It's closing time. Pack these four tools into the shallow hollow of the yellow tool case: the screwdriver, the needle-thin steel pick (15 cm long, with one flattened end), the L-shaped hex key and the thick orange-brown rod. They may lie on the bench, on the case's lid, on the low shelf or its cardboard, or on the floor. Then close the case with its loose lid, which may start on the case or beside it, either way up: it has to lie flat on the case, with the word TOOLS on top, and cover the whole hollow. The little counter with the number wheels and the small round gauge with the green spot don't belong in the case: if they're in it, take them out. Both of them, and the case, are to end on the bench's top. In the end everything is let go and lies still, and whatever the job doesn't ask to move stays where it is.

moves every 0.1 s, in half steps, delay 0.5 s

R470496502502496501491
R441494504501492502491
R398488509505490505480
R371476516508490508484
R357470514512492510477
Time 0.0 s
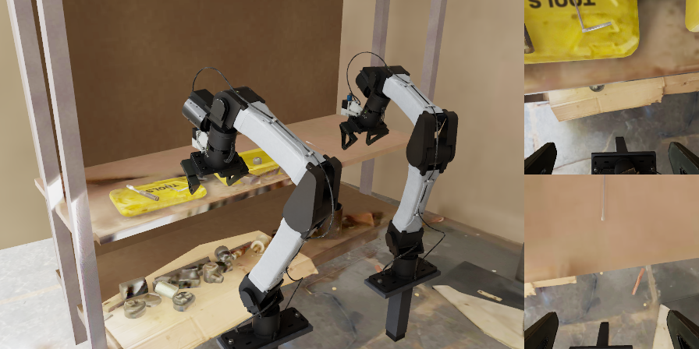C522 R569610582478590538587500549092 L468607496478588542587498550092

R354470515514496510484
R363472513514498510490
R374474512514500510500
R397476513514502510500
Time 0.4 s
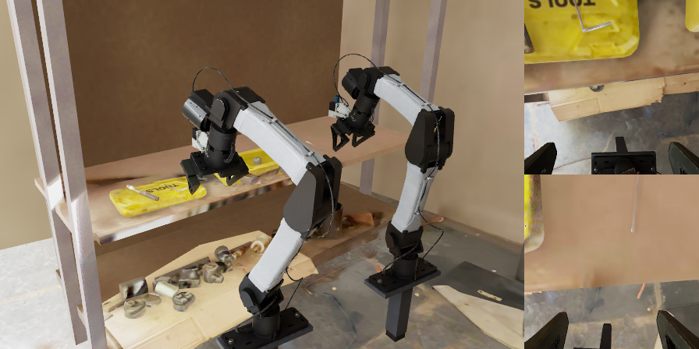C522 R557611581475590536582501557072 L468607496478588542587498550092

R411476512514504510500
R437476511510506509500
R454478510508506508500
R474480509506506508500
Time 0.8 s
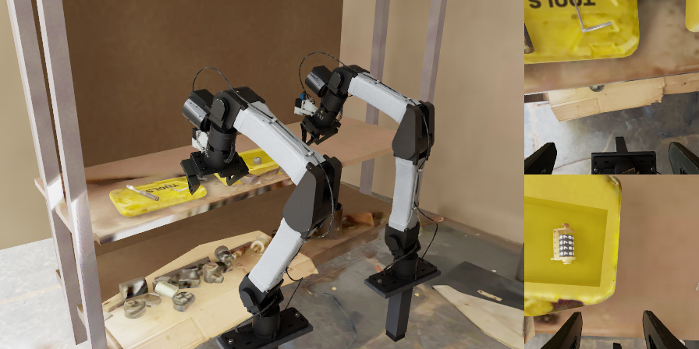C522 R532609582468587537576500565052 L468607496478588542587498550092

R485480508506504508500
R490480507507504506500
R492482508507502506500
R492482506505502505500
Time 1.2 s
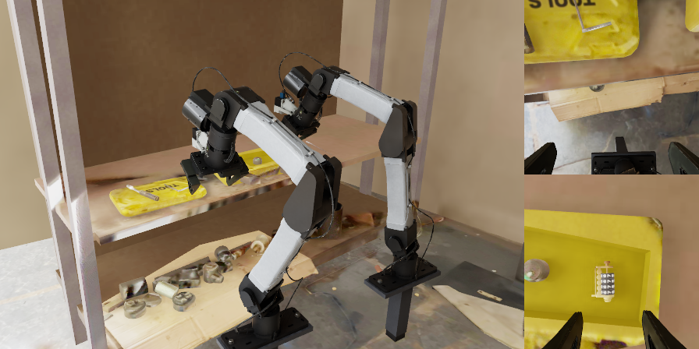C522 R518608582465585540575499566051 L468607496478588542587498550092

R492482506505502505500
R492484506505502505500
R493484504505502505500
R493484504505502505500
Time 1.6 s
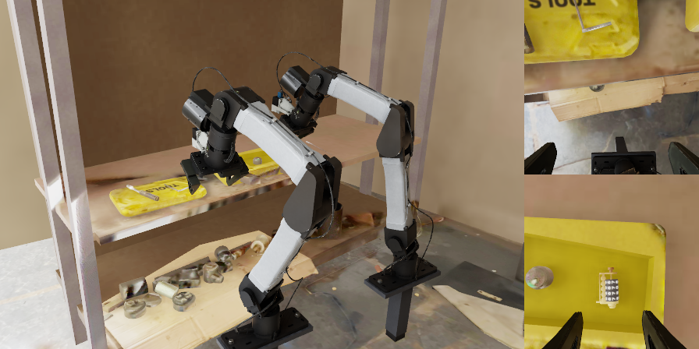C522 R516608583465584541575499566051 L468607496478588542587498550092

R493484504505502505500
R493484504505502505500
R493484504505502505500
R495486505
R497488503
R498494501
R498496501
R498496501
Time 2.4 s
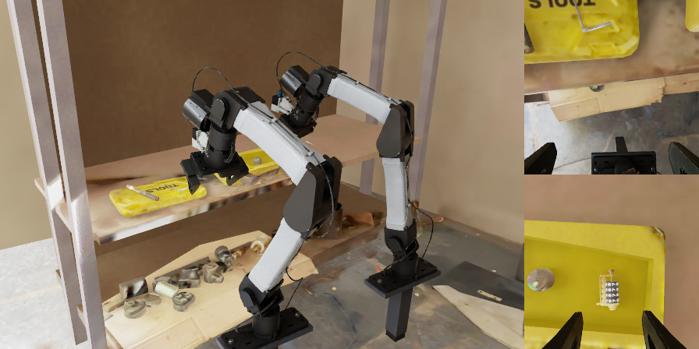C522 R516607583465584542576499565051 L468607496478588542587498550092

R498496501
R498496499
R498496499
R500496500
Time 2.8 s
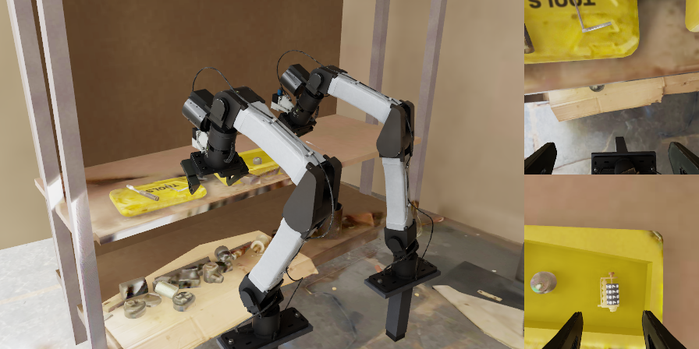C522 R516606583464583543576500565051 L468607496478588542587498550092

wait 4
R497514503500498500500
R495532505500496500500
R497556503497494497500
R503570497495492495500
R504556495497490497500
R505542495497492497500
R508530494497492497500
R509528496497494497500
R510528494497494497500
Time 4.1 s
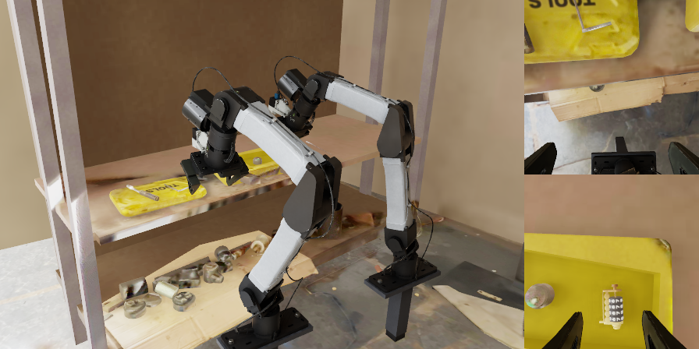C522 R513609585462581544576500565051 L468607496478588542587498550092

R511526497
R512520495496496499495
R514512494498496499495
R516510494499496498490
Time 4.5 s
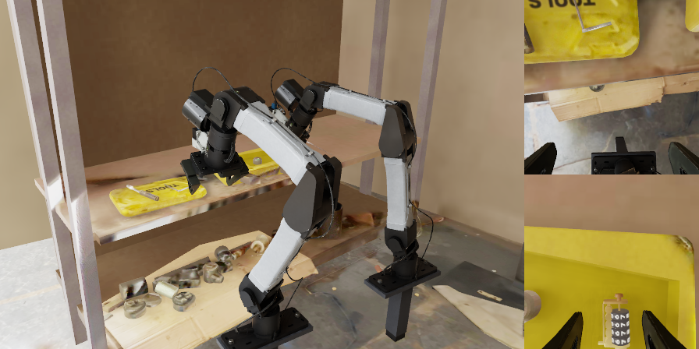C522 R511617586462582543575499566051 L468607496478588542587498550092

R516510494497496497490
R516510494497496497490
R516510494497498497490
R516510494497498497490
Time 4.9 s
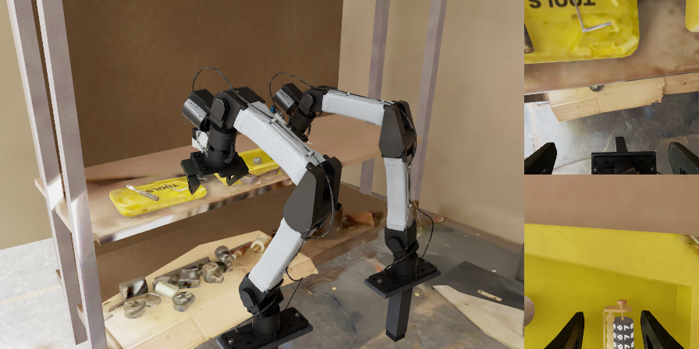C522 R510620587462582543574500567048 L468607496478588542587498550092

R516510494497498497490
R516510494497498497490
R516510494497498497490
R516510496497498497490
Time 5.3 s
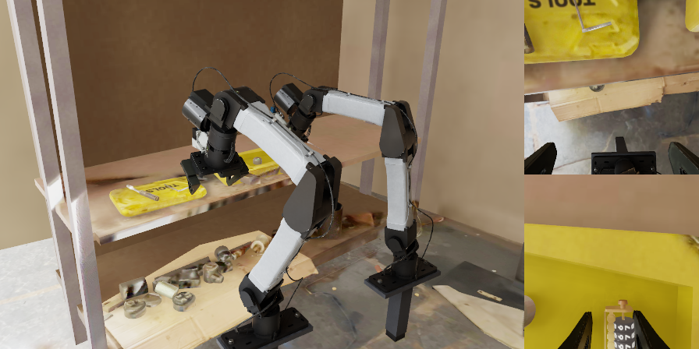C522 R510620587461582543574500567033 L468607496478588542587498550092

R511508497497498497495
R507508498499498498495
R508486494499498498495
R510464493499498498505
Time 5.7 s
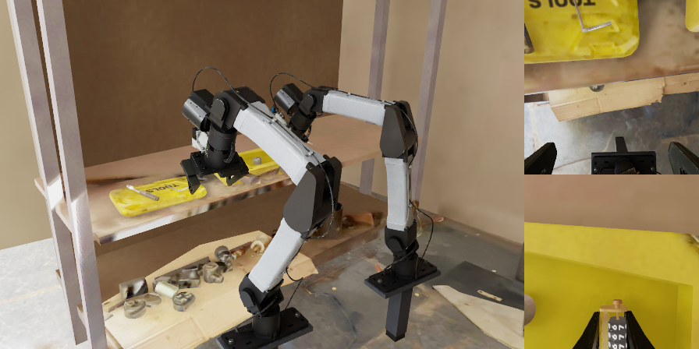C522 R510620586461582543574500567021 L468607496478588542587498550092

R510446493
R498432501
R492452506
R487480509
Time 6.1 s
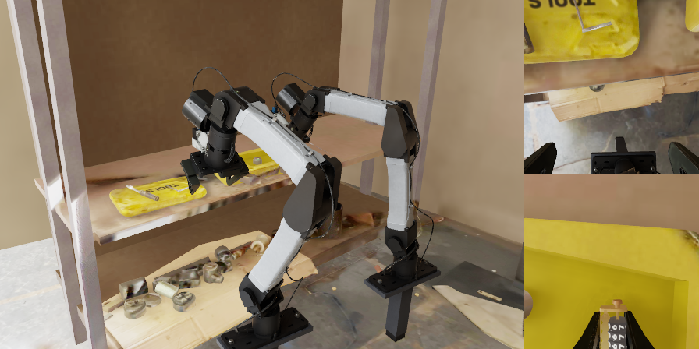C522 R511620586461582542574500568021 L468607496478588542587498550092

R490502507
R490504507
R490502507
R490502507
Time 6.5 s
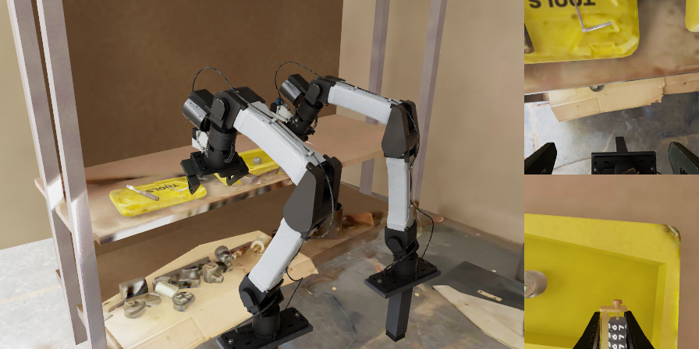C522 R515612584462582542573500568021 L468607496478588542587498550092

R490502507
R490500507
R490500507
R493500504
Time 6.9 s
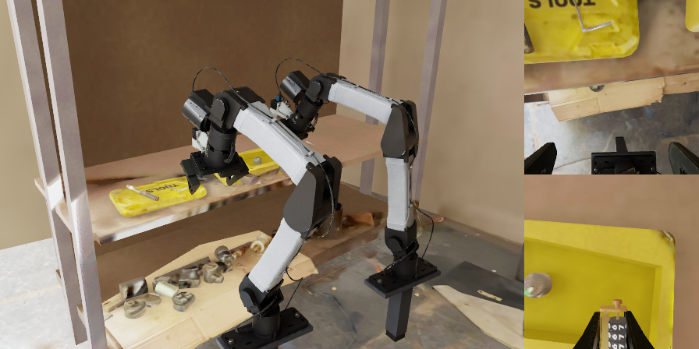C522 R514611584461582542573500568021 L468607496478588542587498550092

R495498505
R495498505
R495498503
R495498503
R495498503
R495498503
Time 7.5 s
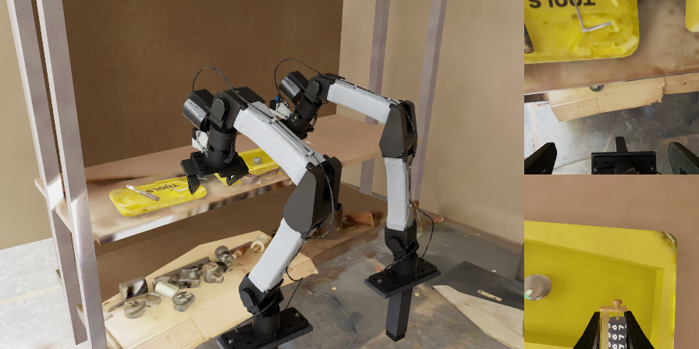C522 R514611584462582542573500568021 L468607496478588542587498550092

R495498503
R495498503
R495498503
R497500503
R498500501
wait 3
R501488502
R503476505
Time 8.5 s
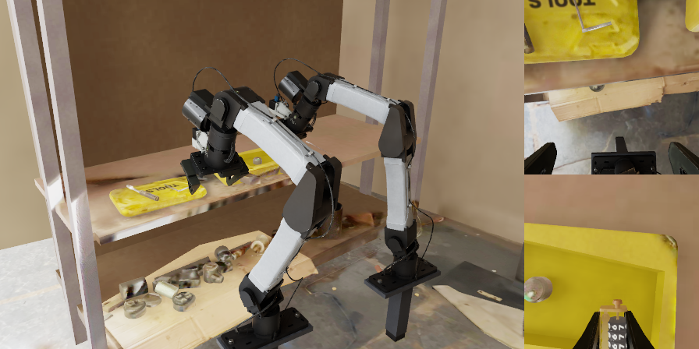C522 R513611585461582542573500568021 L468607496478588542587498550092

R515474519500506500500
R528480533502510501500
R554496559500516500500
R573506579500522500500
R579516582500522500500
R572524576500520500500
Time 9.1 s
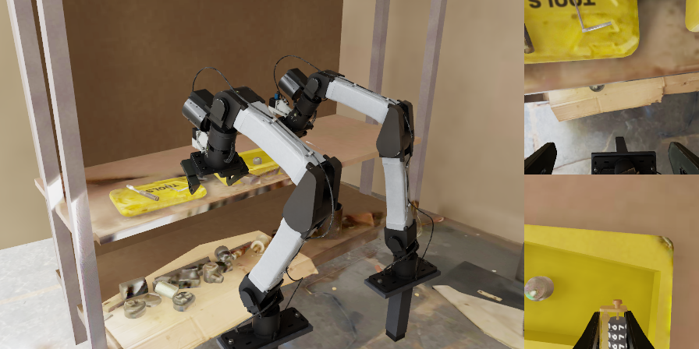C522 R514609585462583541573500568021 L468607496478588542587498550092

R555538557497514497500
R544548542495510496500
R525556522495504496500
R514562508495500496500
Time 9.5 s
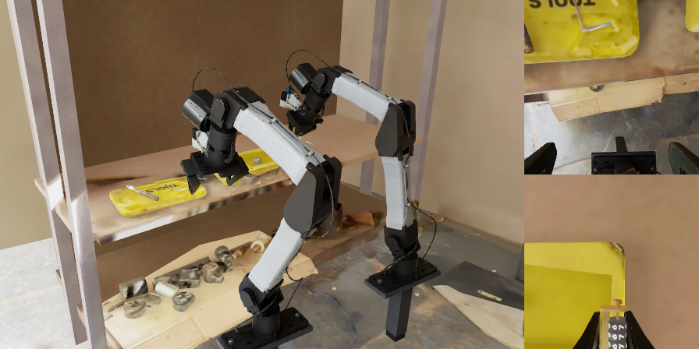C522 R522607594465582545579500561021 L468607496478588542587498550092

R508552494
R507538490
R508524488
R510518486
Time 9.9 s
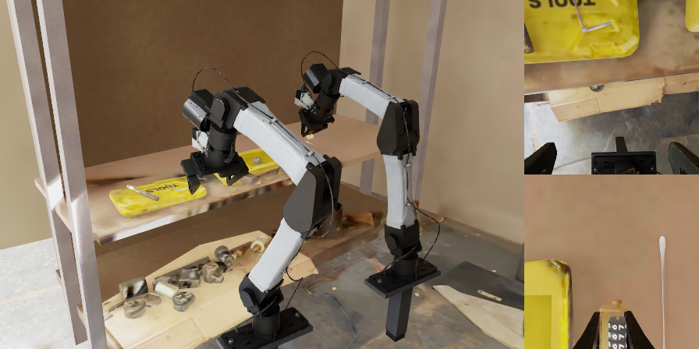C522 R534610607471581551586500550021 L468607496478588542587498550092

R510516486
R510516486
R508510488500500500517
R508506488500500500517
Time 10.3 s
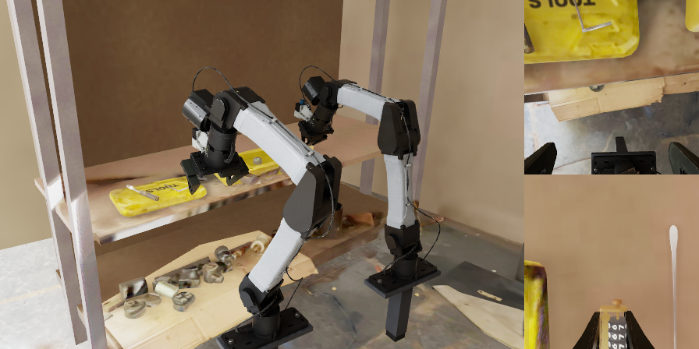C522 R534620609472583548586499551021 L468607496478588542587498550092

R508506488500500500510
R508506488
R508506488
R508506488
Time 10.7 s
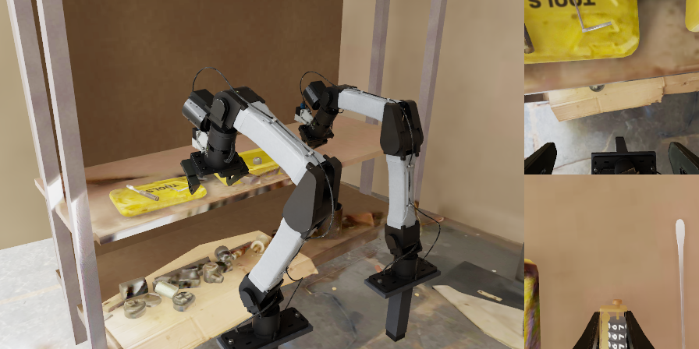C522 R534623609472582549586500551024 L468607496478588542587498550092

R508486488 L483496516500494500483
R507468490 L464494533500490500483
R502446494 L435486561499480502461
R493428502 L416478578501472502469
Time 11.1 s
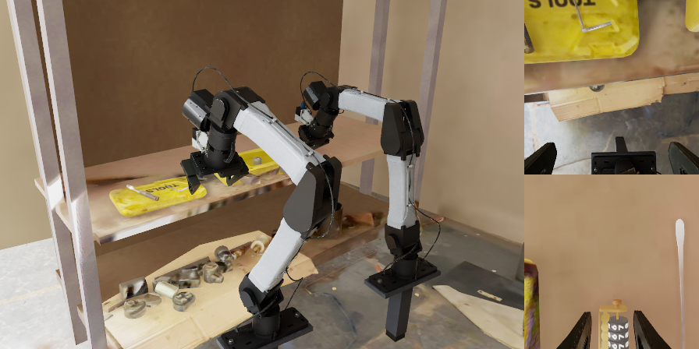C522 R534623609471582549586500551037 L468607496478588542587498550092

R477432500505494504500 L414476578503468505472
R466452488501490502500 L418478570502466507485
R435468459499476502508 L432472556504470509493
R407474430499464502508 L440474550504472509500
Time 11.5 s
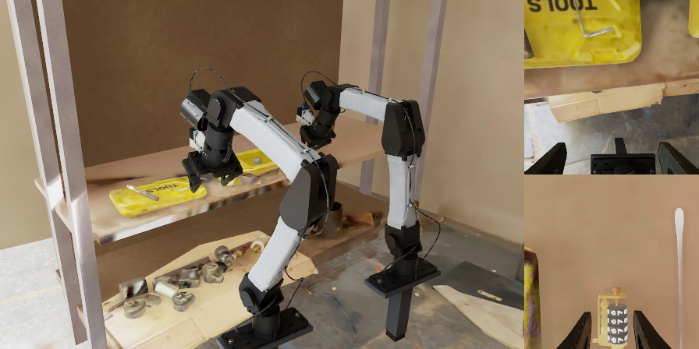C522 R536621606473584547586499551037 L465608500478589541586498551067

R383478405498454501508 L457478536504478509500
R377482397498452499505 L465478528506482510500
R381486400500454500500 L479480515504488507500
R389490407500456500500 L487480511504492507500
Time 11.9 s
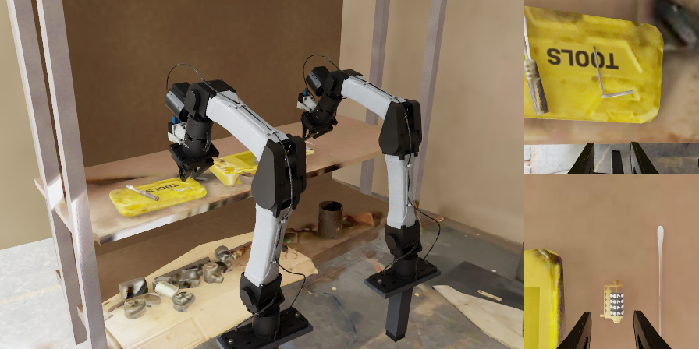C522 R535611605471583548585500552039 L451608513475590536579497561031

R408494422502464501500 L492482508504496507500
R421494432501468502500 L494484507505498505500
R441496450501478502500 L494484507505498505500
R454496464501482502500 L494484507505498505500
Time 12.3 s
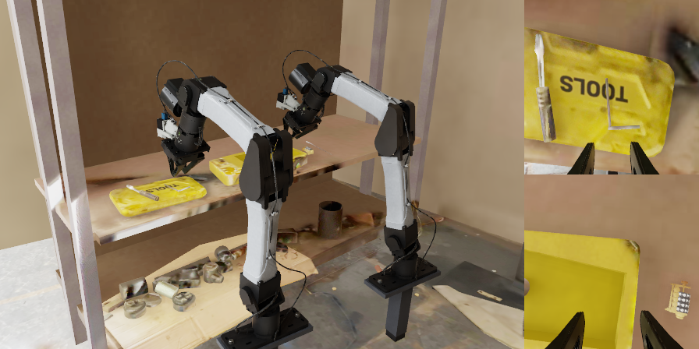C522 R520607591462583540573500569048 L446607519471590533573499568030

R471498479500490500500 L494484507505498505500
R478498490500494500500 L494484507505498505500
R483500493 L494484507505498505500
R485500494 L495486505503498505500
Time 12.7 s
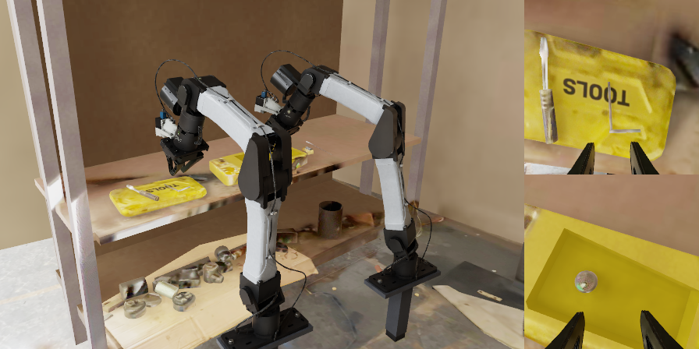C522 R504606576453583531555500584048 L445607519469589533572499570030

R486500492 L497490503
R486500492 L498496501
R486500492
R486500492
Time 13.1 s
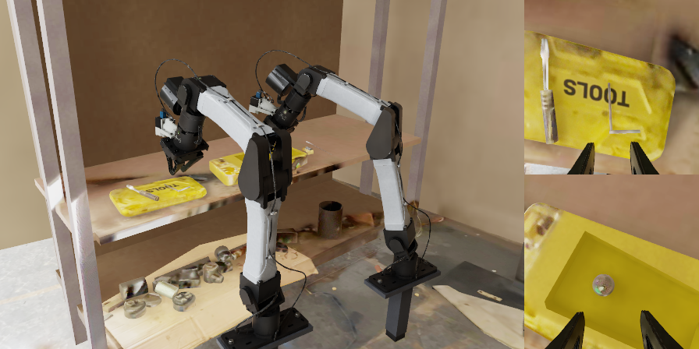C522 R501605574452583529551500586048 L444606519469589533572499570030

R486500492
R489502495
R494502498
hold
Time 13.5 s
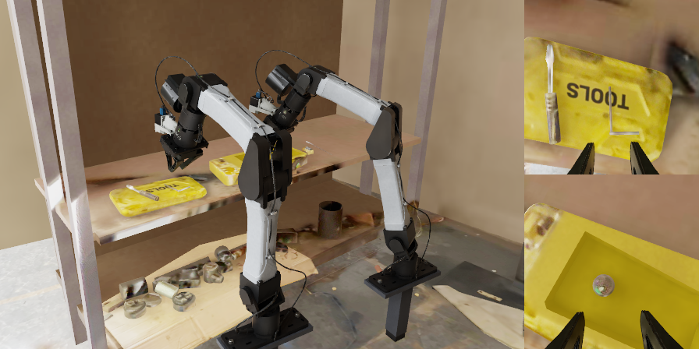C522 R501605574452583529551500586048 L444605520467588534571499570030

hold
hold
hold
hold
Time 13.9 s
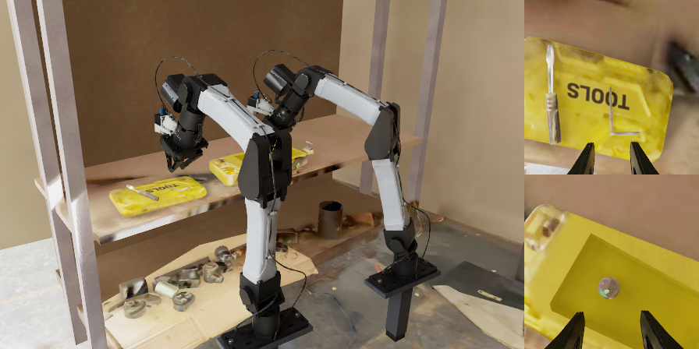C522 R499606573451583528550500587048 L444605520467588534571499571030

hold
L497516503
L495534505500498500500
R494518500 L495556503
R487534503 L501566496495496496500
R485554502 L502552494
R492560500 L505542491
R496550499 L505534489
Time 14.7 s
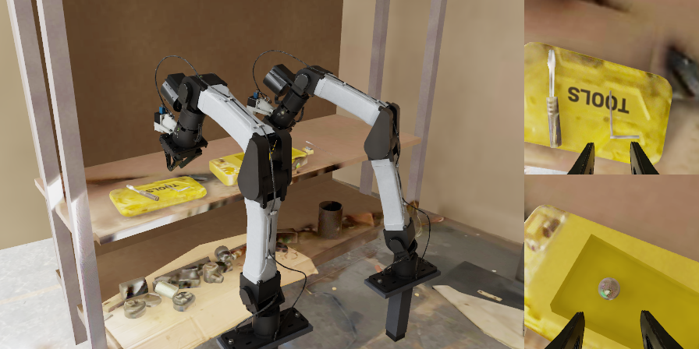C522 R499605573451583528550500587048 L443605521465587535571500571030

R501536498 L508530488
R504518499 L508528488
R506510500 L508526488
R509506498 L508526488
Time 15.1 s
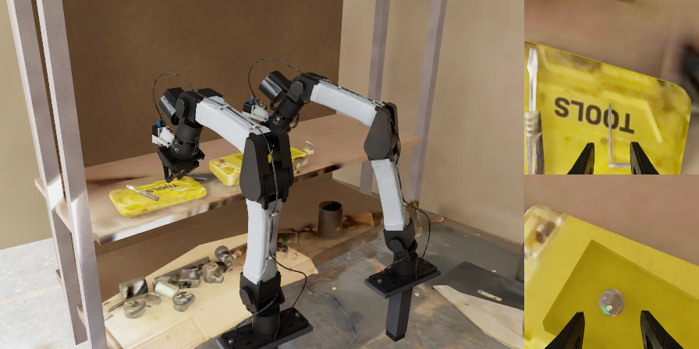C522 R495612574451583528549500587048 L440614523465587534570500571030

R509512498 L510526488
R511512497500502500495 L510524488497498497495
R511512497501502498495 L510524488495498495495
R513512497501502498491 L508524486495498495491
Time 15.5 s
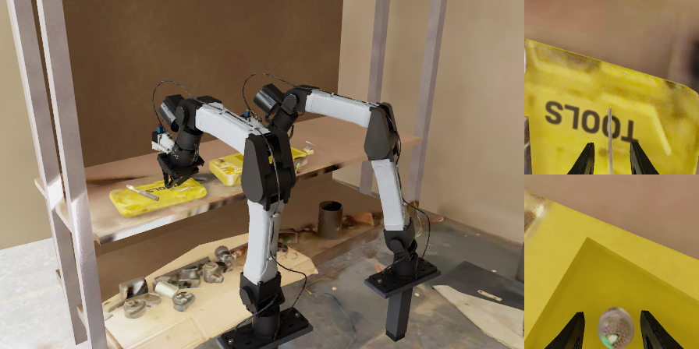C522 R493620574452583527549500587048 L440618524465587534570500572030

R513512499501504498491 L506524485495498495491
R515512500499504498491 L506524485493498494491
R516512502499504496491 L506524485493498494491
R516512502499504496491 L506524485495498495493
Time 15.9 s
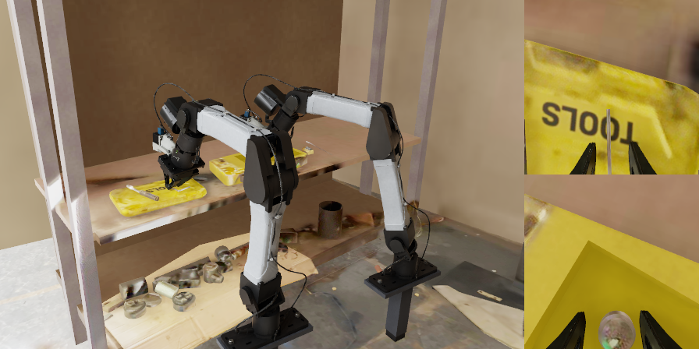C522 R492620574450582527548500588046 L440618524464586536570500572027

R516510502499504496491 L506524485495498495495
R516510502499504496491 L508524486495500495495
R516510502501504496495 L510524486495500495495
R514510502501504496495 L510524488496500493500
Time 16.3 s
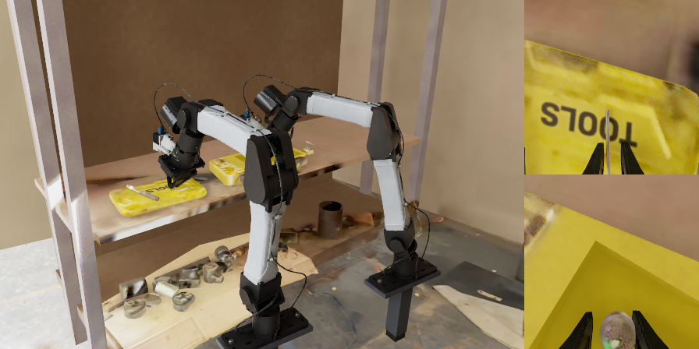C522 R492620574449582527547501588033 L440618524464586536570500572013

R516510502499504496495 L510524488496500493500
R516512502499506496505 L510524488496500493500
R518488501 L510508486496500493505
R523464500 L513490485496500493500
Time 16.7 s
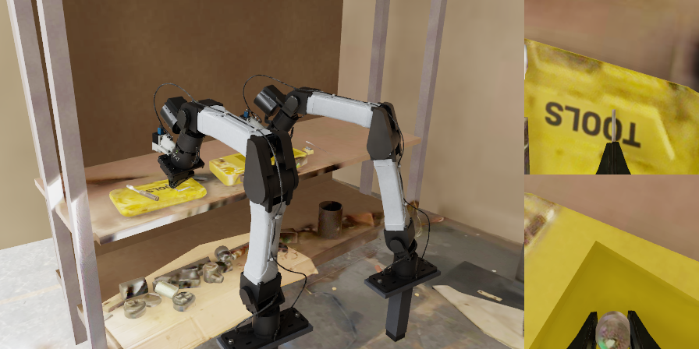C522 R492620574449582527547501588027 L440618524463586535569501572002

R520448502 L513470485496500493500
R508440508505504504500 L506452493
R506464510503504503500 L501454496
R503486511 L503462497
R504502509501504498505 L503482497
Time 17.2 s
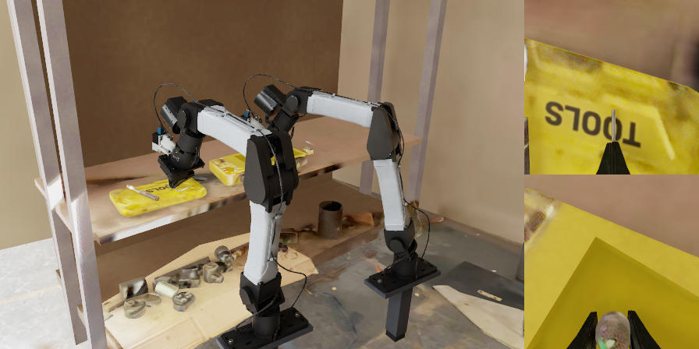C522 R492620573450582526547501588027 L440618523463586535569501572001

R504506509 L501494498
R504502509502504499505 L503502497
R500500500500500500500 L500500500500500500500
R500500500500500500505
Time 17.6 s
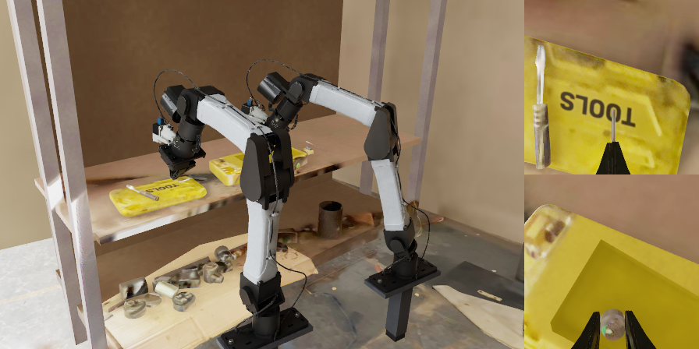C522 R494611572450582526547501588023 L441611522464588533569501572002

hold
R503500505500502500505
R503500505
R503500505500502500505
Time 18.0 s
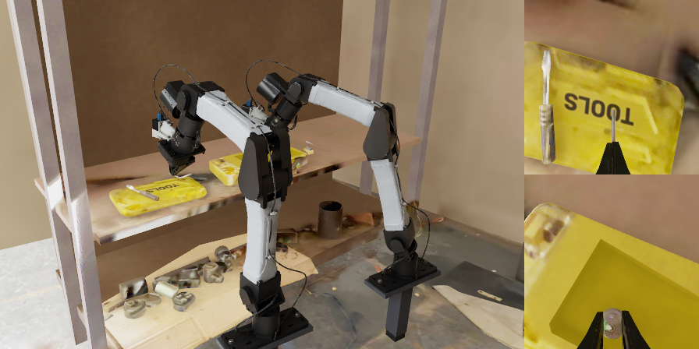C522 R494611572450583526547501588017 L441609522464587533569501572002

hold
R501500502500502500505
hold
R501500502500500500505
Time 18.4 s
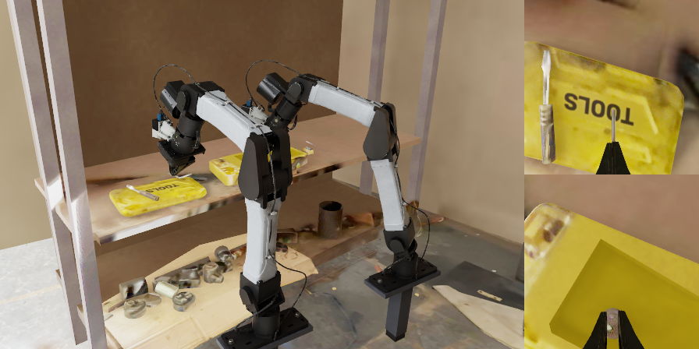C522 R494611572450583526547501588011 L441609522464587533569501572002

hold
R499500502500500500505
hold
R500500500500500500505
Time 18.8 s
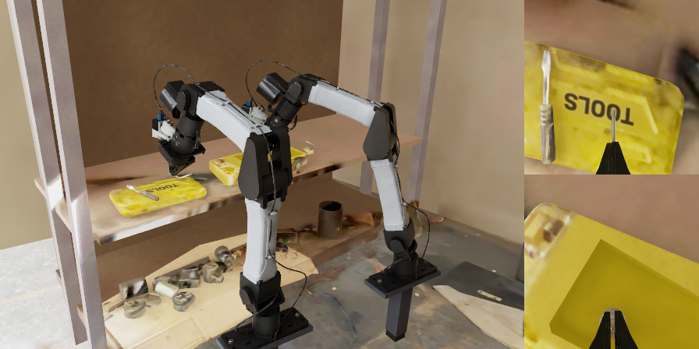C522 R494611572450583526547501588006 L441609522464587533569501572002

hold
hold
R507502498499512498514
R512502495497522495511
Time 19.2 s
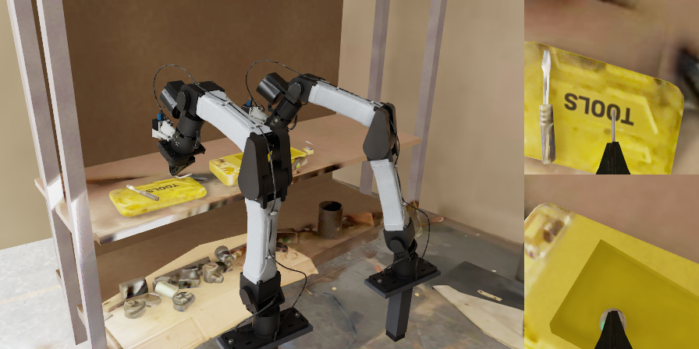C522 R494611572450583526547501588000 L441609522464587533569501572002

R516502496496534493520
R516500496496542493513
R516502500496546493520
R518502501496550491514
R513510506498546493514
R507516510501540498508
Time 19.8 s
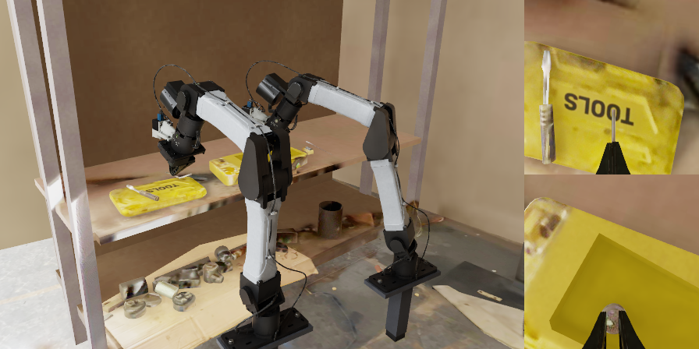C522 R496612571454585526551501586015 L441609522464587533569501572002

R504526514502528499500
R504534514502520499500
R506538510501512496500
R509528507501508496500
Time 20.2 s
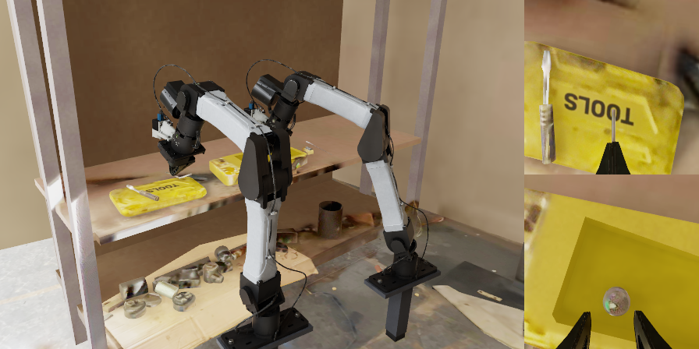C522 R498613568465589530566501575040 L441609522464587533569501572002

R509510505502506499500
R512502503504506501500
R512498503504506501500
R514496502504506501500
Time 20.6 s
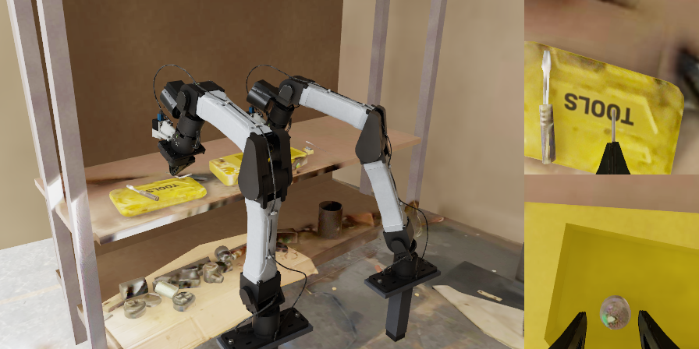C522 R497617570469589534574500567045 L441609522464587533569501572002

R514496502504506501500
R514496502504506501500
R514496502504506499500
R514496502
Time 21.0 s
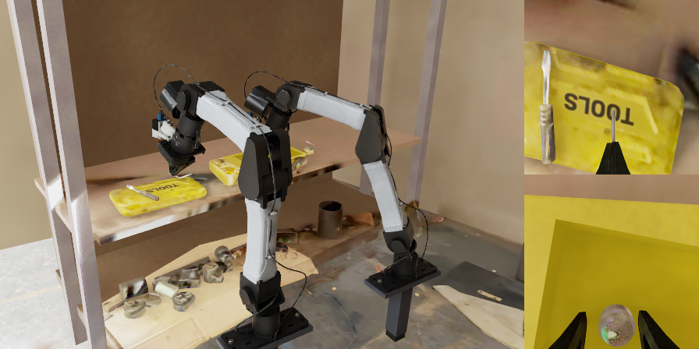C522 R497620570470589534575500566045 L441609522464587533569501572002

R514496502
R512496501
R513496499
R513496499
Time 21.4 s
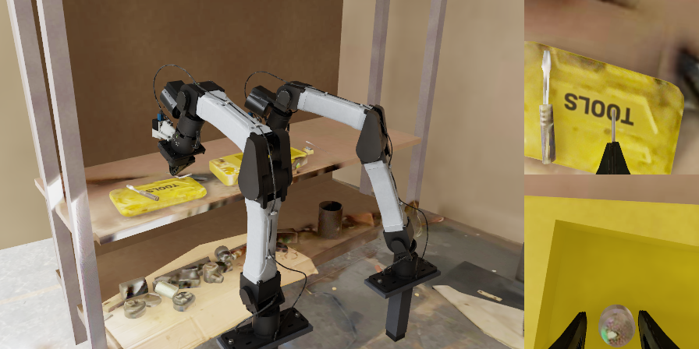C522 R497620570470589534575500566045 L441609522464587533569501572002

R513496499
R517496499
R520496495
R523496494502504501495
R520496495502502501495
R516496496502502501492
R511496497502502501494
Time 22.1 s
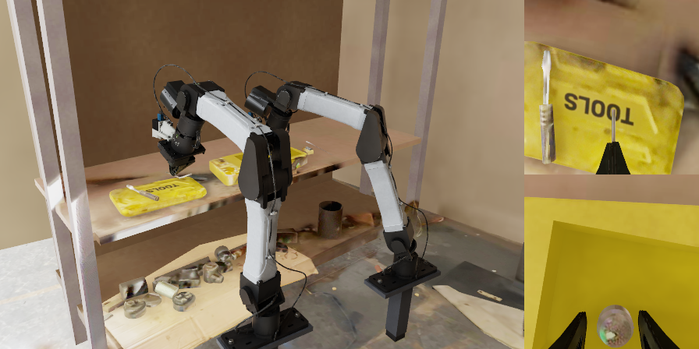C522 R497620571470589534575500566045 L441609522464587533569501572002

R511496497
R511496499
R511496497
R511496497
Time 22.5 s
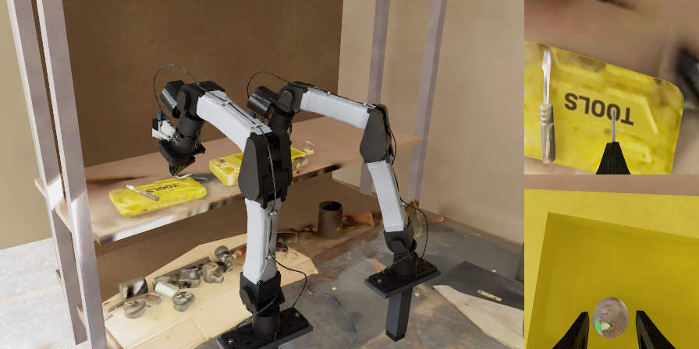C522 R499620570470589535576500565040 L441609522464587533569501572002

R511496497502502501495
R511498497502502499495
R511496499502502499490
R511496499502502499490
R511496499501502498490
R511496499500502500495
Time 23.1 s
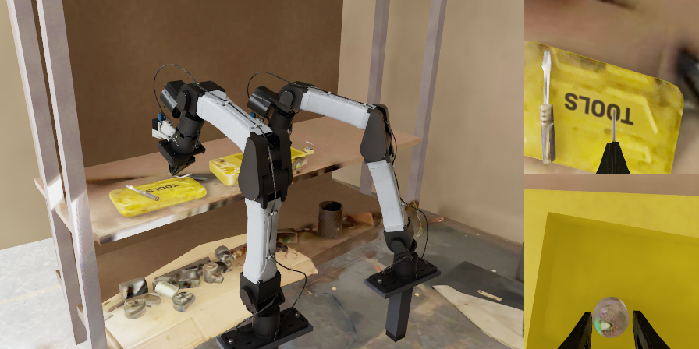C522 R499620570470589535576500565035 L441609522464587533569501572002

R511496499502502501495
R511474497502502501495
R513454497501502498505
R509440498
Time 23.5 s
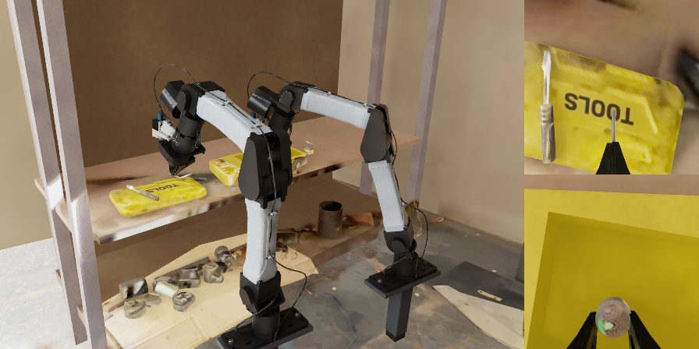C522 R498620570470589535576500565027 L441609522464587533569501572002

R493448504
R492478506
R492496506
R495502503
